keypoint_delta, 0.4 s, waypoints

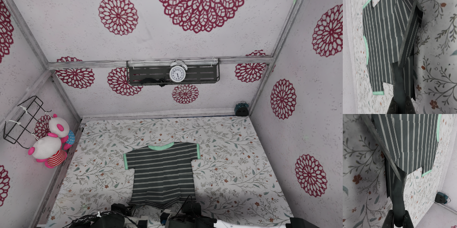R 57 772 223, -5 68 73, -3 -73 68, 11. L -170 771 215, 40 63 66, -2 73 -69, 11. Camera 887, -1 72 69, 100 2 0

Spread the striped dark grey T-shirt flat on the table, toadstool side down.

R509534478512501498512519484 L495532480496505496494524483
